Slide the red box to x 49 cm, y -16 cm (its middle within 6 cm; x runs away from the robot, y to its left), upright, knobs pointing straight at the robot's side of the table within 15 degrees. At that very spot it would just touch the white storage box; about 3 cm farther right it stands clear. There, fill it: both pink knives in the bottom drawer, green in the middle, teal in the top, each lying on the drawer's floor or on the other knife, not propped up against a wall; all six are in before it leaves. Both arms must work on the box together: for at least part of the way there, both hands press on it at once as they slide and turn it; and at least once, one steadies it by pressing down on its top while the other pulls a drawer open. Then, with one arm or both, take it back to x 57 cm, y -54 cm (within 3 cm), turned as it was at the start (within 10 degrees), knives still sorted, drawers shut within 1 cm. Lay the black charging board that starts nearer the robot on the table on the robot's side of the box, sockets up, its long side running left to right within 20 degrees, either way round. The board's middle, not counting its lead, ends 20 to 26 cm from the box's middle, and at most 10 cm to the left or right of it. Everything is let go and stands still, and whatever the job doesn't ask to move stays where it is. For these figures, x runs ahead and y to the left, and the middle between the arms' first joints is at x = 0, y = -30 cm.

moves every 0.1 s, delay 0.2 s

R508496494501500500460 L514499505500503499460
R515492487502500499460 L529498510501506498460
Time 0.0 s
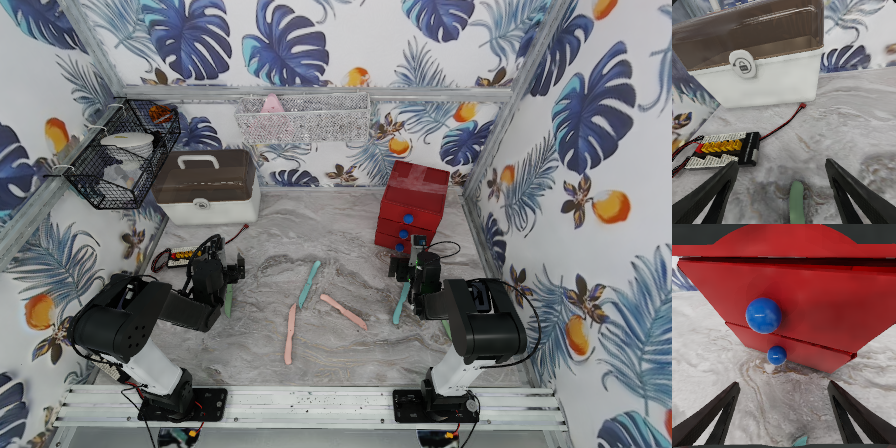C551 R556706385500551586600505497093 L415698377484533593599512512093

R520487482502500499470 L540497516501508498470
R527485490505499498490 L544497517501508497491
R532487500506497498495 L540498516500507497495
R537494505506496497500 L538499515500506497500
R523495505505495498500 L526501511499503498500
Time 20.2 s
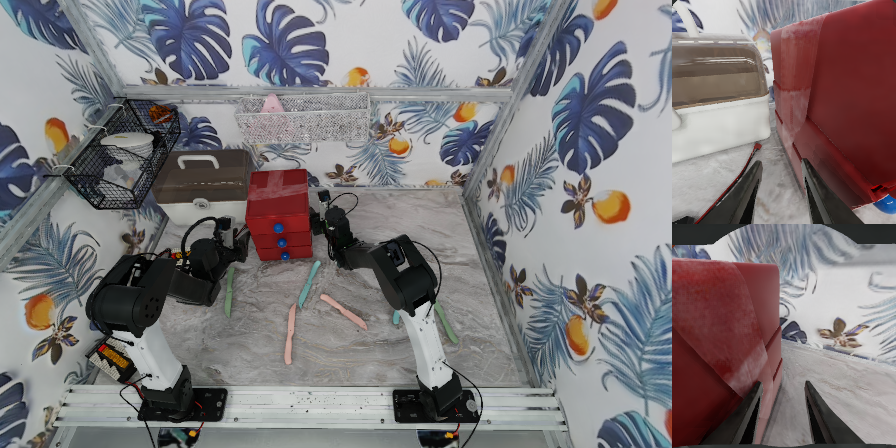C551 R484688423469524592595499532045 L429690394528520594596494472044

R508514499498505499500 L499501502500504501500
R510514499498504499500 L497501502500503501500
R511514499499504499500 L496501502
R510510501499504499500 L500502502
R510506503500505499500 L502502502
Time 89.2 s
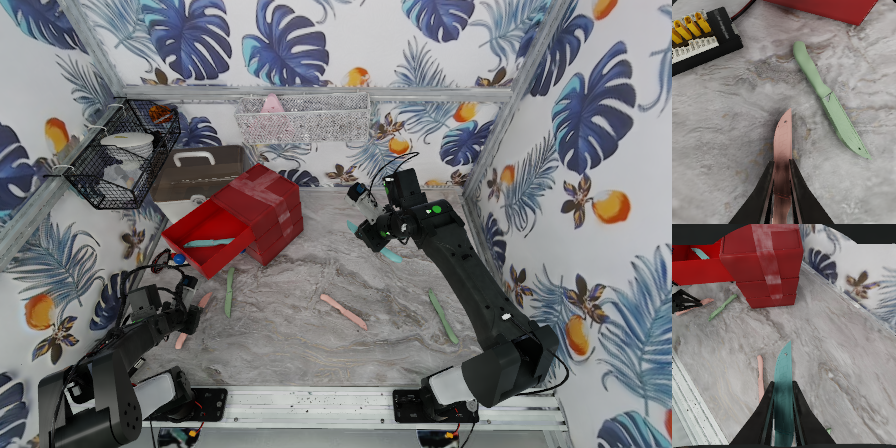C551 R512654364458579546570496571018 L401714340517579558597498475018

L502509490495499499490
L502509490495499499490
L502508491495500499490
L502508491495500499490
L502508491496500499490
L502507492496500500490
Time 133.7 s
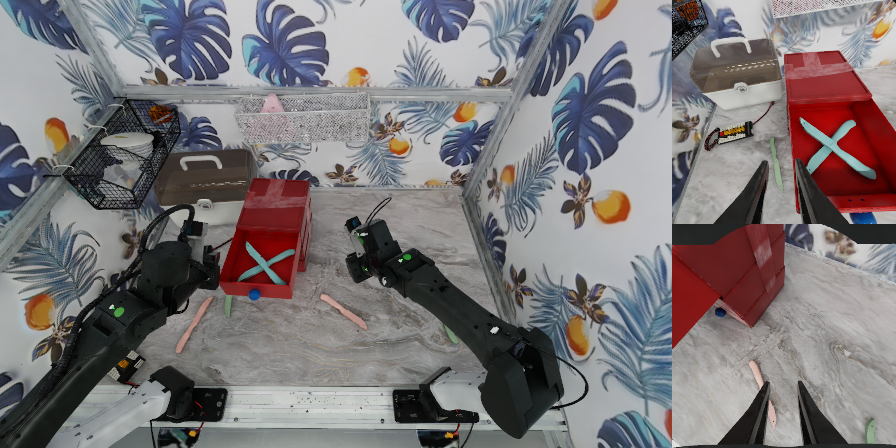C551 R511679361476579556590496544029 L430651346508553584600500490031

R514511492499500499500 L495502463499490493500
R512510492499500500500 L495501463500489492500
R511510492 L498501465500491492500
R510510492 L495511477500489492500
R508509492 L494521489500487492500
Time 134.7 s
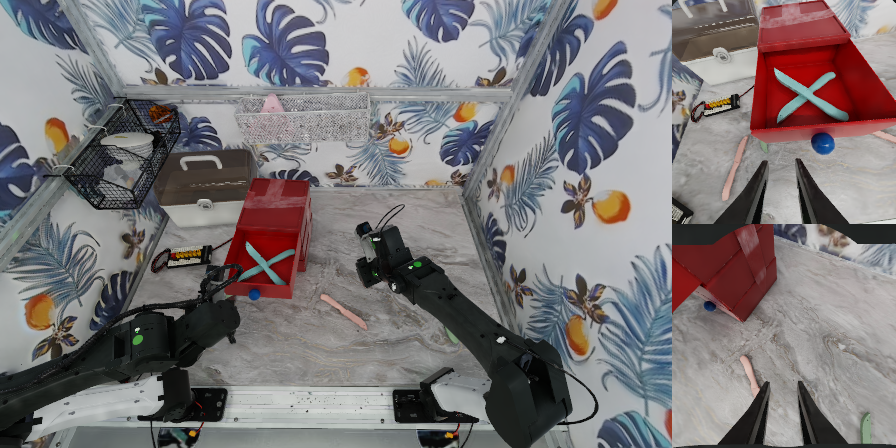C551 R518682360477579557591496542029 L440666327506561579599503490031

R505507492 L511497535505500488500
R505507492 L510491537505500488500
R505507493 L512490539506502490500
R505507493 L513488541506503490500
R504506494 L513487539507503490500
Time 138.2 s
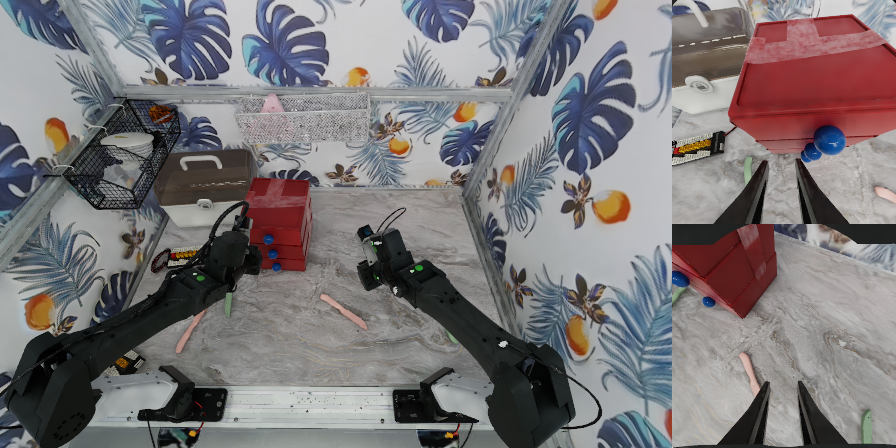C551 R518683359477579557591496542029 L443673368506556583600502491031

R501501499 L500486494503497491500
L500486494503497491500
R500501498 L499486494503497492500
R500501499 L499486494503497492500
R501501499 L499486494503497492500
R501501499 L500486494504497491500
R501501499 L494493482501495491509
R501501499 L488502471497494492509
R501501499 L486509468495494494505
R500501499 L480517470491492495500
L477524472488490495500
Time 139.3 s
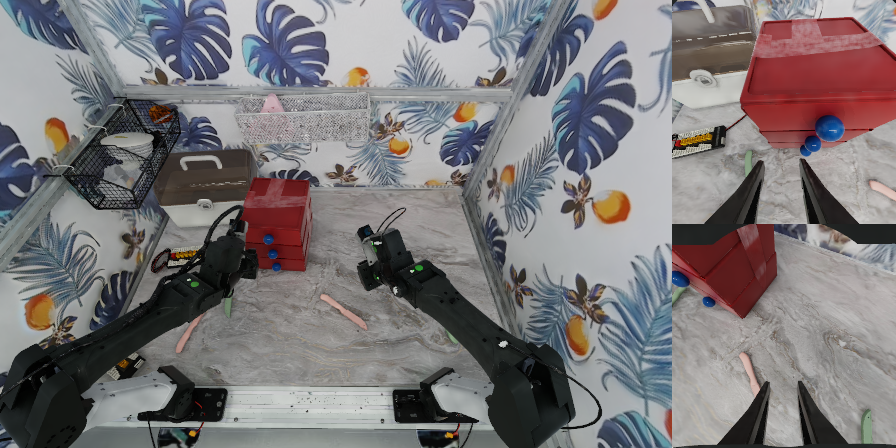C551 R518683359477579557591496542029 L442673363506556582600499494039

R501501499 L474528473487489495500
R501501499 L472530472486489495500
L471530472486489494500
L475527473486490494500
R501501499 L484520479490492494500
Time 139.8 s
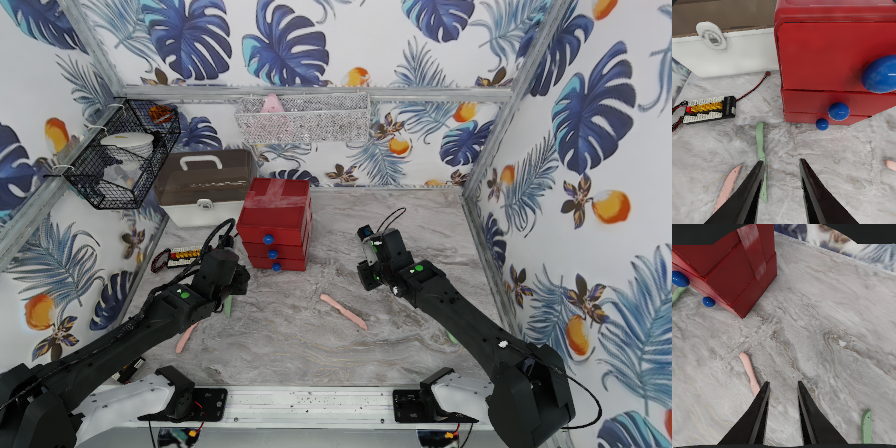C551 R518683359477579557591496542029 L433683354498568574600499503039

L488517481491493494500
L490515483493494493500
L489513484493494493500
L490511486494494494500
L493509488495495494500
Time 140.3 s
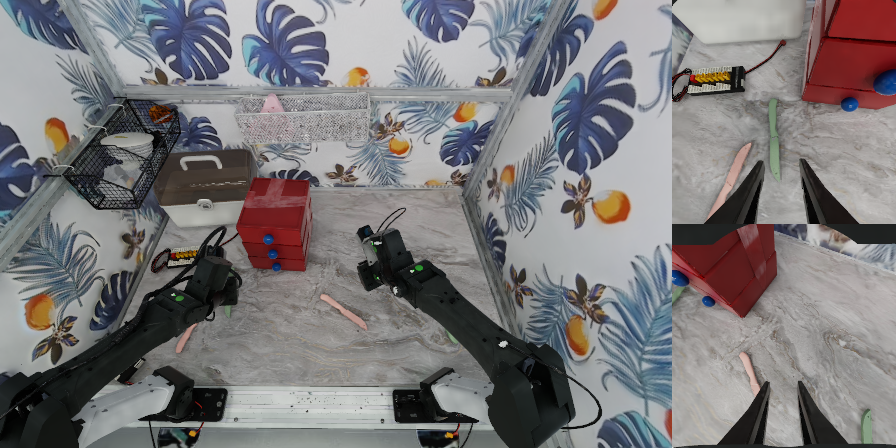C551 R519683358478580556591496542029 L426691348494577564599500511039

L495508489496495494500
L495508489497495494500
L496506490497495495500
L496505490497495495500
L496505491497495495500
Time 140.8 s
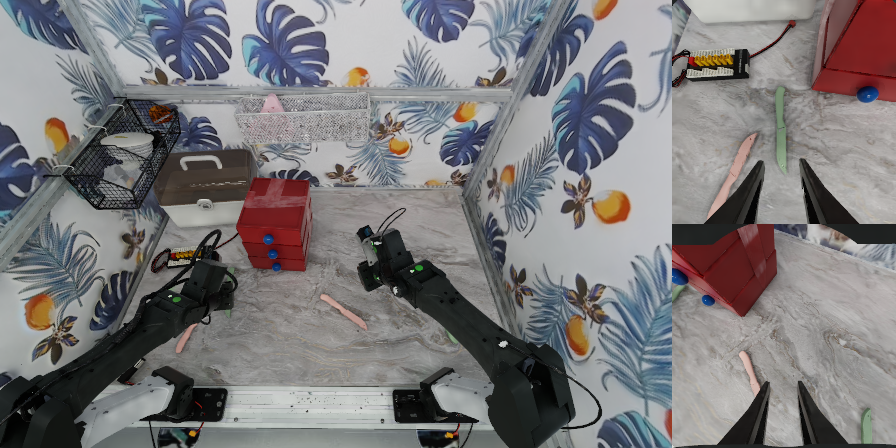C551 R519684358478580556591496542029 L422695346492580559599500514039

L497503492498496495500
L499502493499496495500
L500501494500497495500
L500500495500497495500
L501500495500497495500
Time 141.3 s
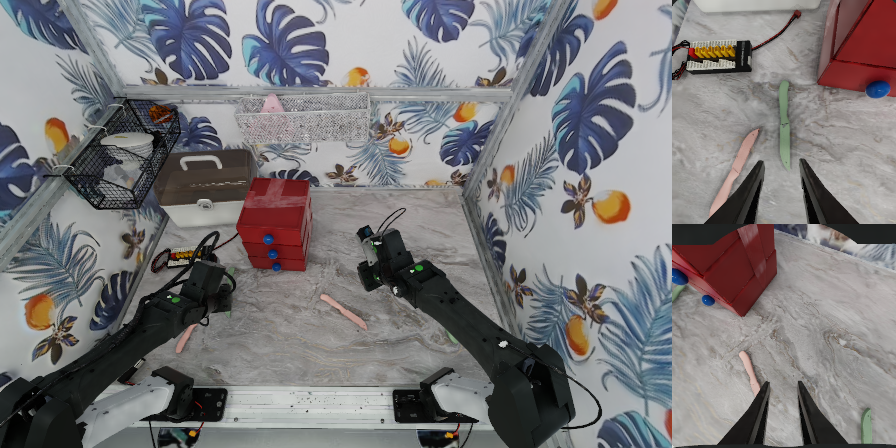C551 R519684358478580556591496542029 L421696344491582557599500515039

L501499496500497495500
L501499496500497495500
L501499496500497495500
L501499496500497495500
L500499496500497495500
L500499496500496495500
L500499496500497496500
L501499496501497496500
L501499496501497496500
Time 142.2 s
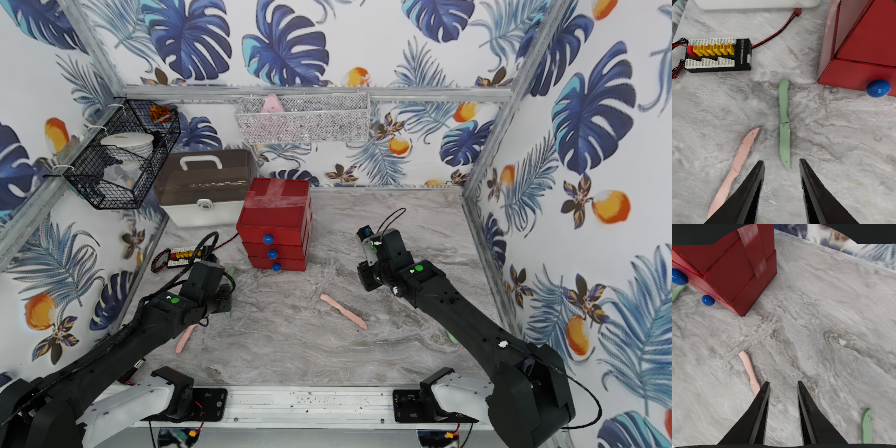C551 R519684358478580556591496542029 L421696344492582556599499515039

L498508508501497496500
L496517520501497496500
L496519523501497496500
L499519530503499495500
L501515533505500494500
L502511535507500494500
L503511531507500495500
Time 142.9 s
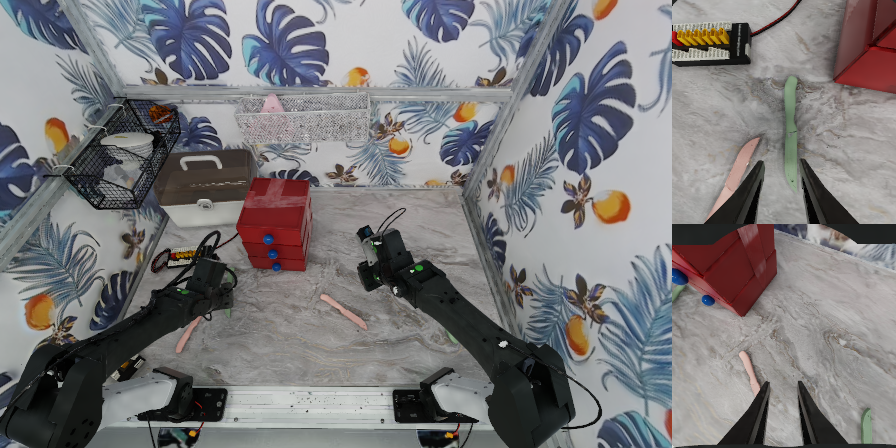C551 R519684358478580556591496542029 L418704348489585552598502518039

L504506529507500495500
L503504526507499495500
L502502522506499495500
L503500520507499495500
L504498518507499495500
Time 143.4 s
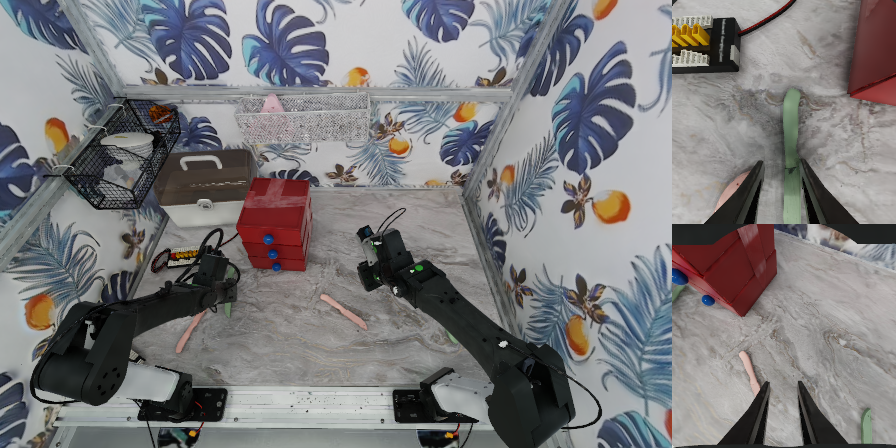C551 R519684358478580556591496542029 L417714357490585552598501518039

L504498516506499495500
L504499513505499495500
L503501512504499495500
L503501511504499495500
L502500509503498495500
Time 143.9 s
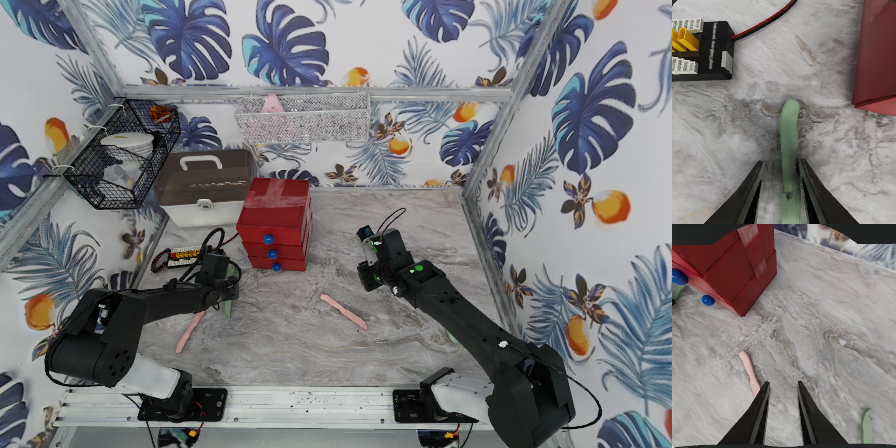C551 R519684358478580556591496542029 L417716361491583554599500517039

L502500505502498496500
L502500502500498496500
L502500501500498496500
L502500500500499496500
L502500500500499496500
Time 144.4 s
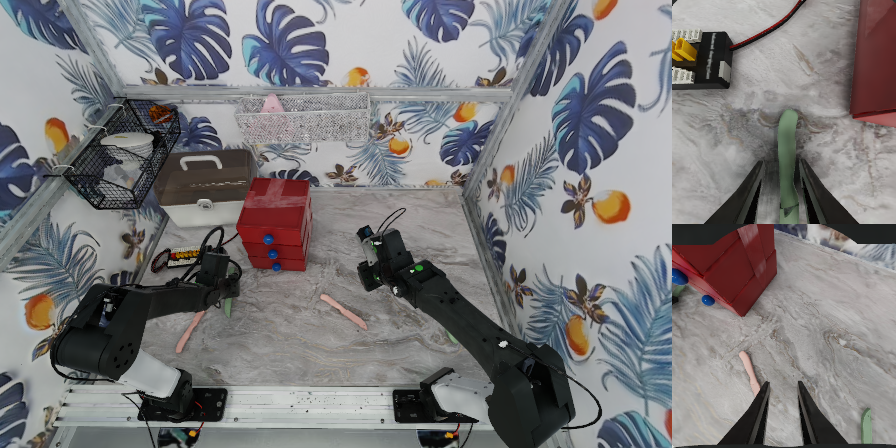C551 R519684358478580556591496542029 L417716363492582557599498517039

L502500500500498496500
L502500500500498496500
L502500500500498496500
L502500500500498496500
L502500500499498496500
L502500500499498496500
L502500500500498497500
L502500499500498497500
R485502501503502501535 L502500499499498497460
R470505501506505502535 L502500499499498497460
R458507502508507503518 L501500499500498497482
R469511504506508503500 L501500499499498497485
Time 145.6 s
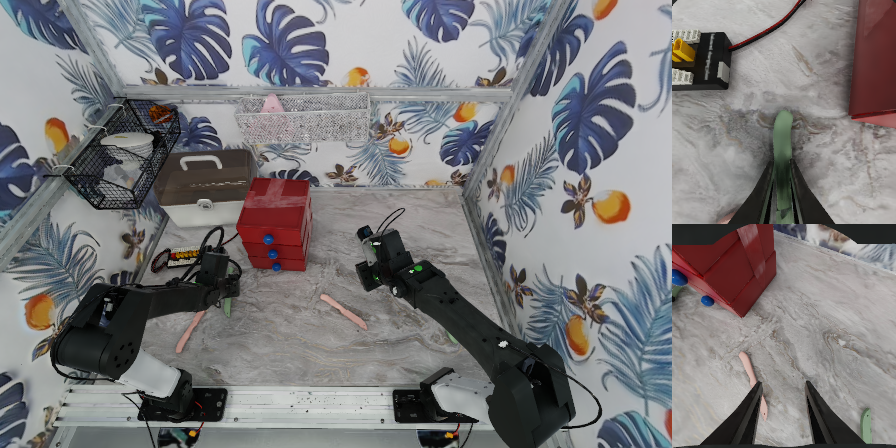C551 R517683358478579557591495542054 L417716364492582557599498517017

R473512507506512503500 L501500499499498497485
R471510508507513504500 L501500499499498497485
R462511507509513504500 L501500499499498497490
R471508506507511504500 L501500499499498497490
R472504509509512505500 L501495499499498497490
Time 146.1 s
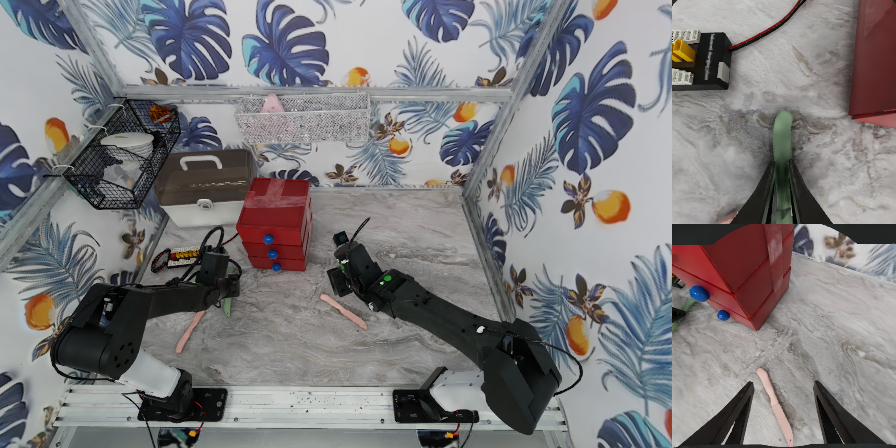C551 R501686358479574565592493538063 L417716364492582557599498517016

R469499511511513506500 L501491499
R458500510512513506500 L501486499
R467498509509511506500 L501487499
R469497510510512506500 L500476499502501499490
R468496510511513507500 L499466501504502499490
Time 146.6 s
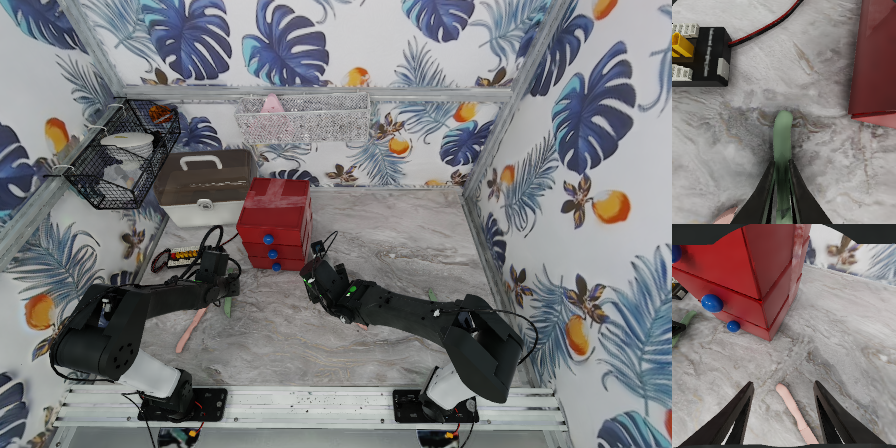C551 R487690359484568572595491529063 L417716363493583555598497518016

R458499508512513506500 L498456502505503499490
R468502505509510505500 L499463504505503500490
R471502506509511505500 L497467498504508501490
R470501507510512505500 L494469492502512501490
R460502506511513505500 L492463489503515501490
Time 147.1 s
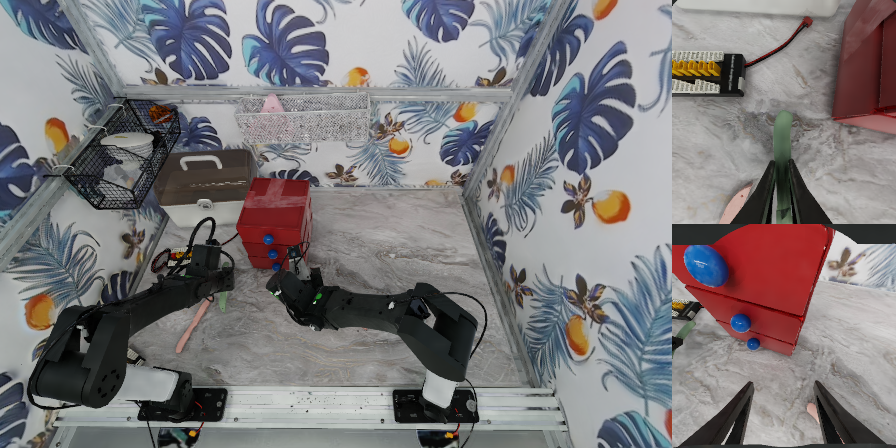C551 R473691361488559580598493520063 L417706363495582557598494517016

R470504502509510504500 L496467494504514501490
R473505503509510503500 L499466494505516501490
R473505506510512503500 L498467492504518501490
R467505507510512503500 L496465491505518501490
R475507510508509502500 L496459492507520501490
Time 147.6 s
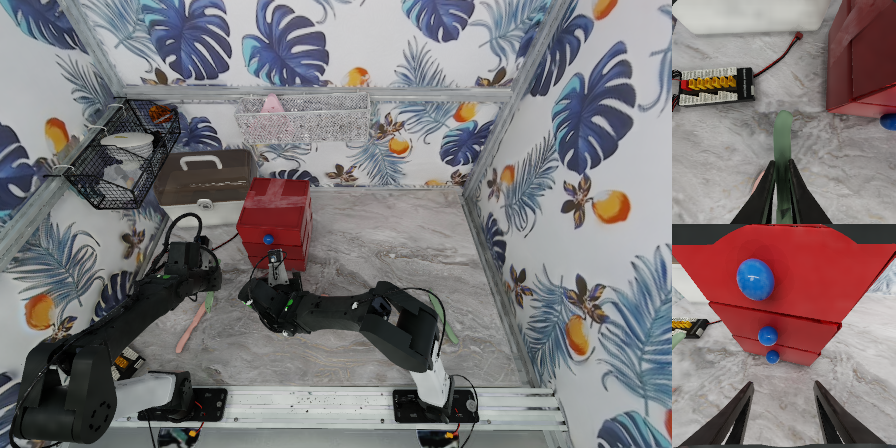C551 R460691363494550586599496510063 L412696359501582558600494506016

R490508514505507500500 L499461491506521501490
R501506515503506499500 L502470493505518501490
R502504518503505499500 L505475494504516501490
R504505520502504499500 L506479494504514501490
R503507520502503498500 L504478495505512501490
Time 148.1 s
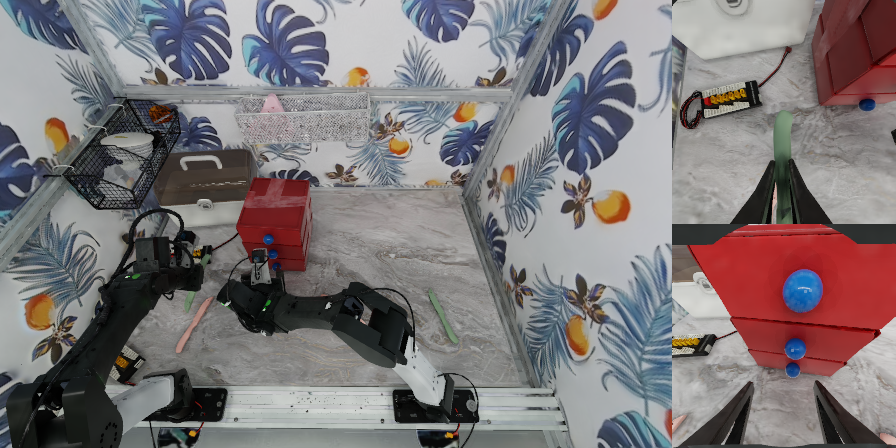C551 R451691367497544590600500503063 L408685355511580560599494490016

R502508514501502497500 L503479498506509501490
R499508511 L504482501506508501490
R499508509 L504485502506507501490
R498509509 L504485502506506500490
R498510510 L503484503506505500490
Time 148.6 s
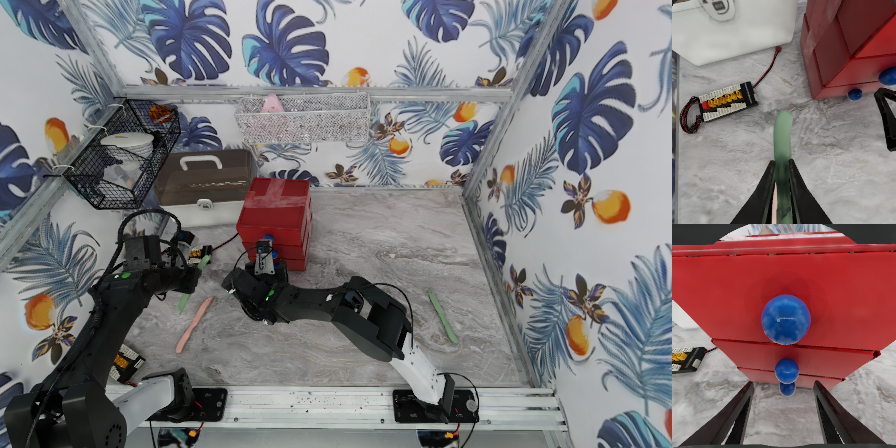C551 R453690374501542591600500499063 L408682353516580558598494481016

R497511510 L503483503506504501490
R498511511 L503483504506504501490
R498511508 L503484504506504501490
R497511504 L503485504506504501490
R497511502 L502486504506503500490
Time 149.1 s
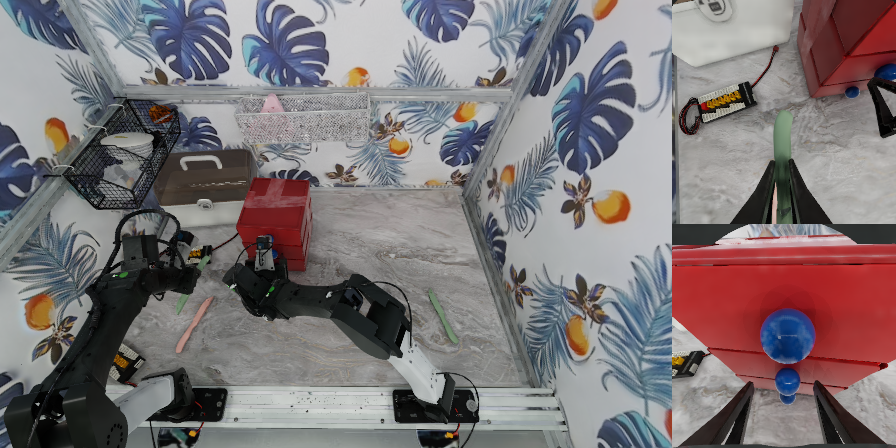C551 R453689376501542591600500499063 L408682352517580557598494479016

R497510502 L502486504506503500490
R498509501 L502486505506503500490
R498507501 L503486505507503501490
R498506501 L503486505507503501490
R498506501 L503486505506503501490
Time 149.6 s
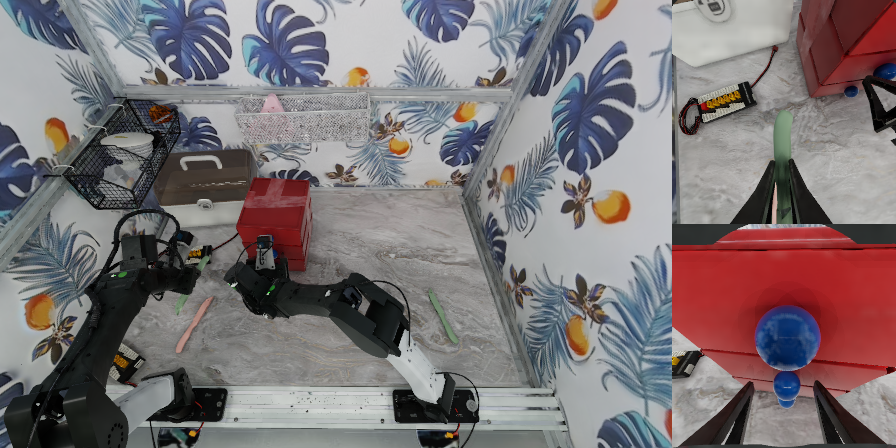C551 R453691377501542591600499499063 L408682352518580557597494478016

R498506501 L503486505506503501490
R498506500 L503486505506503501490
R499506500 L503486505506503501490
R500504500 L503486505506503501490
L503488504506502501490
L503491503505502500490
R500502500 L501495503503501500490
